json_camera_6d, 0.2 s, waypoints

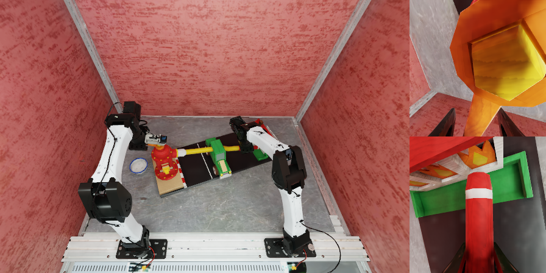R 231 59 1007, 29 31 90, 15 92 -37, 28. L -270 33 825, -2 32 95, -2 95 -32, 49. Camera 886, 1 -63 -78
{"right": {"position": [0.231, 0.059, 1.007], "rotation": [0.945, -0.239, -0.225, 0.145, 0.919, -0.368], "gripper": 0.028}, "left": {"position": [-0.270, 0.033, 0.825], "rotation": [1.000, 0.025, 0.013, -0.019, 0.946, -0.325], "gripper": 0.049}}

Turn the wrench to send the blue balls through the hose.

{"right": {"position": [0.233, 0.052, 1.002], "rotation": [0.943, -0.237, -0.235, 0.145, 0.925, -0.350], "gripper": 0.000}, "left": {"position": [-0.270, 0.032, 0.825], "rotation": [1.000, 0.025, 0.013, -0.019, 0.945, -0.325], "gripper": 0.049}}
